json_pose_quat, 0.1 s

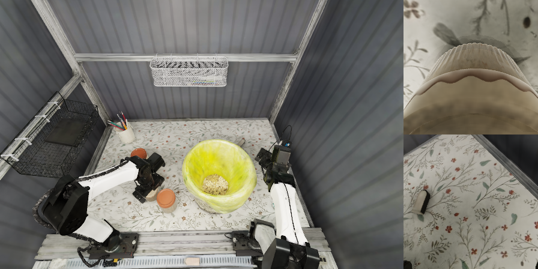R 304 -408 196, 74 -30 -60, -50 -84 -20, 94. L 204 167 60, -2 1 -100, 80 -59 -2, 94. Camera -130 -71 883, 65 -1 -76, -2 -100 0
{"right": {"position": [0.304, -0.408, 0.196], "rotation": [0.028, 0.849, -0.282, 0.447], "gripper": 0.094}, "left": {"position": [0.204, 0.167, 0.060], "rotation": [0.011, -0.893, -0.450, 0.006], "gripper": 0.094}}

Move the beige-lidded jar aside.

{"left": {"position": [0.214, 0.176, 0.049], "rotation": [0.005, -0.892, -0.453, 0.001]}}
